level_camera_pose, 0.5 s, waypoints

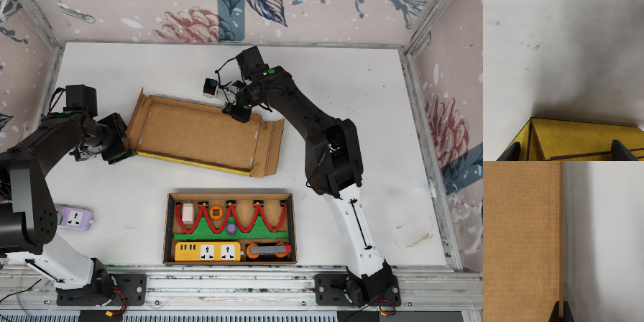R -26 817 496, -55 82 15, 19 -5 98, 2. L -289 810 388, 27 91 31, -37 -19 91, 72. Camera 847, 2 92 38, 100 -2 0
R494704374445582515519495598002 L428702347527591531463481591072

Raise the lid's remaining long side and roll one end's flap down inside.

R491704369443582508513499599000 L432693350519578559489442581064
